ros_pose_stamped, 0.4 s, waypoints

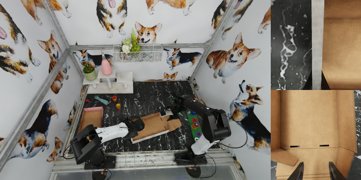R 276 -188 78, -6 41 -91, 97 23 4, 43. L 172 105 36, 23 1 -97, 24 -97 5, 8. Camera -121 78 895, 65 -3 -76, -4 -100 0
right_pose: {position: {x: 0.2755, y: -0.1882, z: 0.0782}, orientation: {x: -0.601, y: -0.770, z: -0.148, w: 0.156}}
right_gripper: {position: 0.0432}
left_pose: {position: {x: 0.1723, y: 0.1045, z: 0.0362}, orientation: {x: 0.985, y: 0.124, z: 0.116, w: 0.010}}
left_gripper: {position: 0.0083}

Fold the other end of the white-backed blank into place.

right_pose: {position: {x: 0.3372, y: -0.1794, z: 0.0960}, orientation: {x: -0.608, y: -0.763, z: -0.132, w: 0.175}}
right_gripper: {position: 0.0435}
left_pose: {position: {x: 0.1702, y: 0.1179, z: 0.0312}, orientation: {x: 0.986, y: 0.116, z: 0.117, w: -0.021}}
left_gripper: {position: 0.0000}
